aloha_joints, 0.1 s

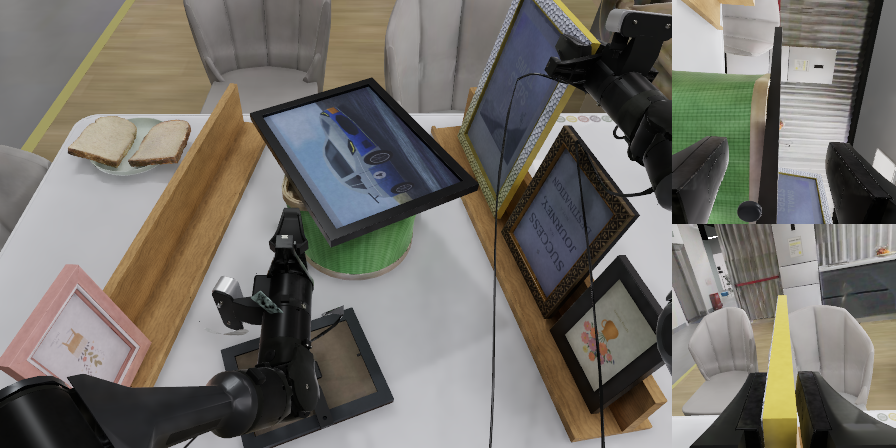R joints -9 128 -125 88 17 -77, 671 -336 334, 99 13 -3, 13 -98 -17, 14. L joints -45 111 -55 -52 -64 -61, 438 67 192, 100 0 0, 0 0 100, 59. Camera 3 6 706, 67 1 -75, 0 -100 -1
[-0.786, 1.944, -0.968, -0.911, -1.113, -1.070, 0.71, -0.158, 2.234, -2.174, 1.531, 0.303, -1.343, 0.16]

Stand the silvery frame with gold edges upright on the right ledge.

[-0.786, 1.944, -0.968, -0.911, -1.113, -1.070, 0.72, -0.168, 2.226, -2.136, 1.585, 0.347, -1.425, 0.01]
